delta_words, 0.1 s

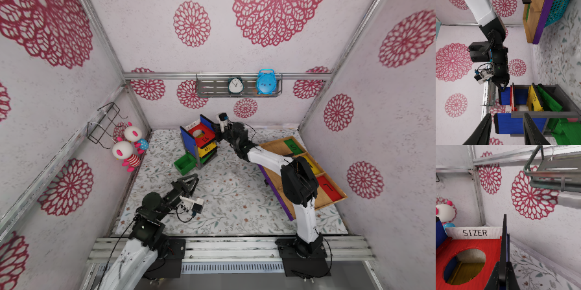R -26 538 583, -70 6 71, 71 1 70, 6. L -95 561 285, 67 0 74, 0 100 0, 39. Camera 800, 0 77 64, 100 0 0

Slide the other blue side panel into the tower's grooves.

R right 1 down 2 tipaway 0 open 36 L tipaway 0 open 1
